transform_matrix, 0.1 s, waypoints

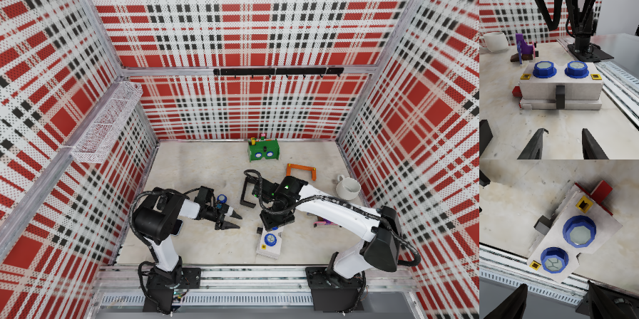R 151 -75 158, -3 4 -100, 35 -94 -5, 57. L 193 58 80, -25 -95 -17, -97 26 -2, 40. Camera -122 51 885, 63 0 -77, 0 -100 0
right matrix: 0.936 0.350 -0.035 0.151 0.352 -0.935 0.039 -0.075 -0.019 -0.048 -0.999 0.158; gripper: 0.057
left matrix: -0.058 -0.967 -0.250 0.193 -0.157 0.256 -0.954 0.058 0.986 -0.017 -0.167 0.080; gripper: 0.040

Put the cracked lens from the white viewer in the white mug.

right matrix: 0.873 0.489 -0.004 0.121 0.489 -0.872 0.018 -0.067 0.005 -0.018 -1.000 0.143
left matrix: -0.045 -0.962 -0.268 0.184 -0.129 0.271 -0.954 0.063 0.991 -0.009 -0.137 0.088
